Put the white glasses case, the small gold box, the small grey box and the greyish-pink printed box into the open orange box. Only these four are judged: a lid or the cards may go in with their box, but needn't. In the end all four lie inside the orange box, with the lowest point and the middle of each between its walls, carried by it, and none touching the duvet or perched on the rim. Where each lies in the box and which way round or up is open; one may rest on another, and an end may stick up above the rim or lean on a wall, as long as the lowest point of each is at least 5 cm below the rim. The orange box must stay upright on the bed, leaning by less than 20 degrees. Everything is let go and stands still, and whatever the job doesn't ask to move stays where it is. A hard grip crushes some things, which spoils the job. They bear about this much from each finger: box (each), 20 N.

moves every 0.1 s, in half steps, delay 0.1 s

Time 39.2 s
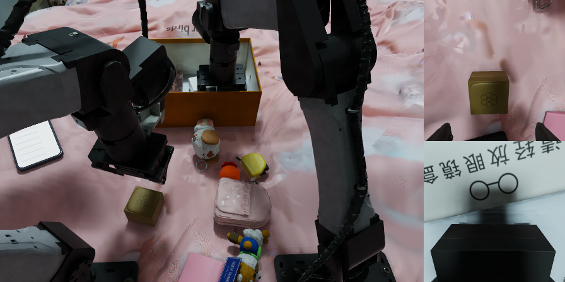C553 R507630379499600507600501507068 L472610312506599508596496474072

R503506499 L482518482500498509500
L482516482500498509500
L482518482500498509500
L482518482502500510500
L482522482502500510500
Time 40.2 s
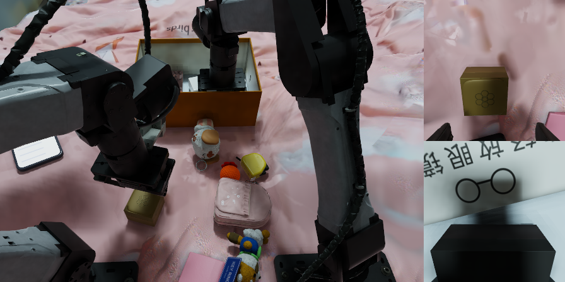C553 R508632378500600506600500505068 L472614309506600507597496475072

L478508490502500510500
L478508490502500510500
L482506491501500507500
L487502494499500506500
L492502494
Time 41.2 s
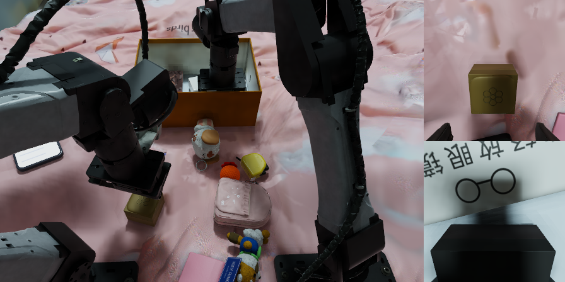C553 R508632378500600506600500505068 L470615308502600508597500475072

R500500500500500500522 L505520504503502499500
R500500500500500500522 L510538511504502495500
R498488499499500502512 L509552513506502496500
R496478498 L512554517507502495500
R497452496 L514548518508502493500
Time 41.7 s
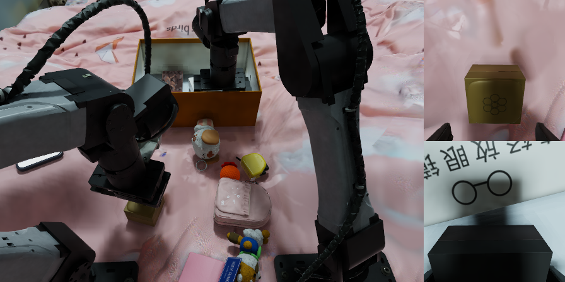C553 R508632378501600507600499505089 L469621307501600507597501475072

R496428498 L514544518508502493500
R495402502 L514536518507502495500
R496386500 L514530518507502495500
R498392495 L515522516507502495500
R508388488505500504500 L511520514507502495495
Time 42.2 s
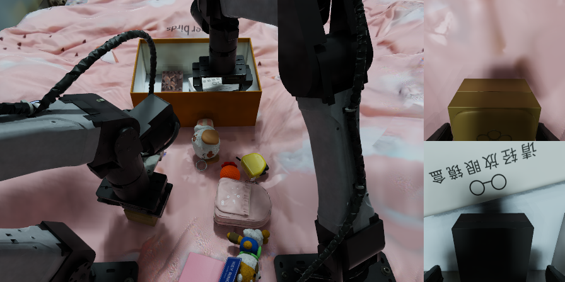C553 R508622380501600506600499505089 L469630307501600507597500475072

R514386485506500505500 L510518511504502495495
R519386484508500506500 L506518510504502497495
R534386490513500506500 L505512507504502497495
R550392488514498507500 L505506504504502497495
R556402485514496507500 L505502504501502498495
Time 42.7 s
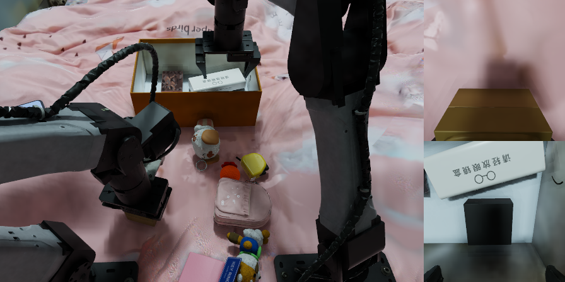C553 R510607379500599510600500504089 L469634307502600507597500475064

R564410482514496507500 L505500504501502498495
R568422479513496506500 L504498506501502498495
R549444481509494504500 L505498507504502497495
R541452484508494506500 L505498507504502497495
R534456485506494505500 L506498505504502497495
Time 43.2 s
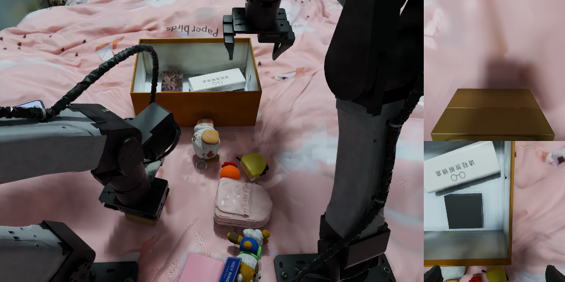C553 R524594377498599517600501503089 L469634307501600507597500475056

R522462486506494505500 L506498505
R510466489506496505500 L505498504
R499474488504494506500 L503500504501502498508
R495478491504496506500
R495480491504496506500 L502490501
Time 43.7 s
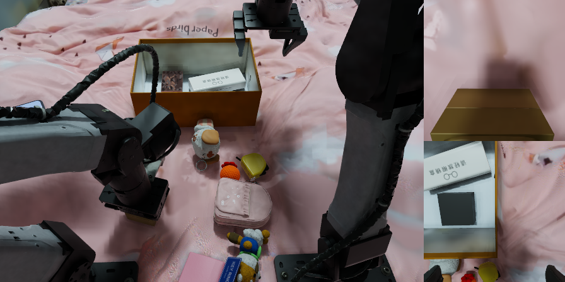C553 R528591376499598519600501504089 L469634307502600507597500474056

R495480493504496506500 L501480498
R496480494504496506500 L501460498
R495484496 L502440501
R496492498 L502448501
L497452496
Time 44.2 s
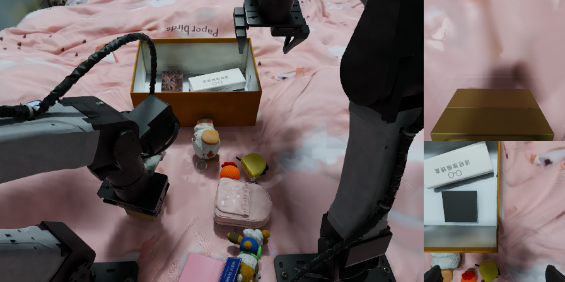C553 R527589375497598520600502506089 L470629308503599510596499473056

L494458490494500504500
L495454493494500504500
L497456496
L496470494
L496474494
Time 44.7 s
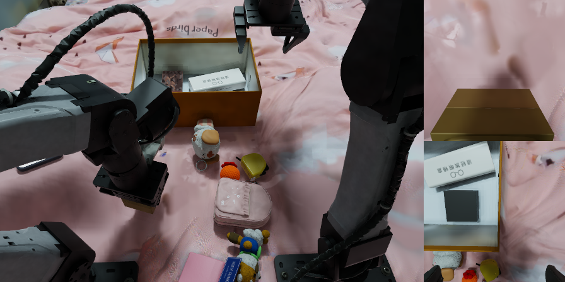C553 R527588375496598520600503506089 L470622308502600508596500473056

L499474497
L502470501501498498500
L504470502
L502470501
L502472501
